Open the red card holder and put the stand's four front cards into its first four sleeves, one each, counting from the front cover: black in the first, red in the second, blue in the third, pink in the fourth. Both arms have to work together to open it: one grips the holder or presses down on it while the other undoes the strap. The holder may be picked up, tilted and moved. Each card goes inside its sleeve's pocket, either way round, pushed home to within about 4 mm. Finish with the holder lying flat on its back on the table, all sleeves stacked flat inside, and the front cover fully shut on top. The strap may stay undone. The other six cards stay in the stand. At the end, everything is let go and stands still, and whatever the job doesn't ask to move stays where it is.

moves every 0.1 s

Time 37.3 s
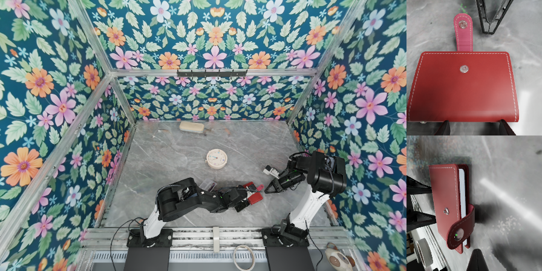C551 R581717332427564478560576525000 L559718326568565533545498411049

R487505492498502507500
R487503493498502507500
R487503493497502507500
R489502493497502507500
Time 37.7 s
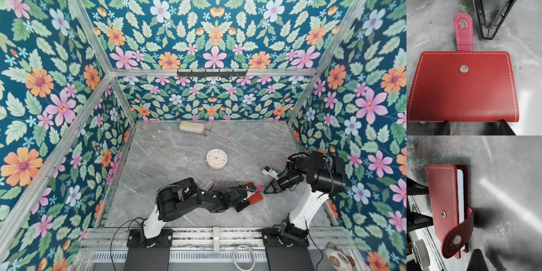C551 R580719332427565478559576527000 L559718326568565533545498411049

R490501493496503507500
R490500492496503507500
R490500492496503507500
R490499492496503507500
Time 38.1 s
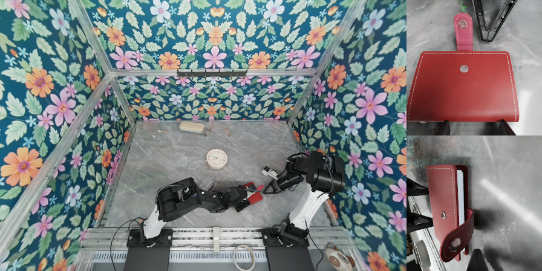C551 R579719331426563478558577526000 L559718326568565533545498411049

R492499493496502506500
R495498497498501504500
R497498498
R498498498
